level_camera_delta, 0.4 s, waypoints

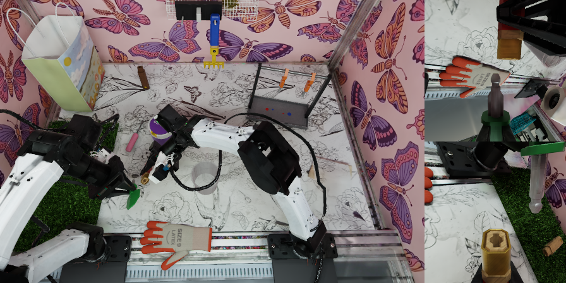R -187 750 291, -71 48 -52, -70 -59 41, 20. L -205 667 216, 55 83 -9, 74 -43 52, 11. Camera 849, 1 88 48, 100 -2 0

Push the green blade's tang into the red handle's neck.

R500500500500500500480 L521504497500503489489
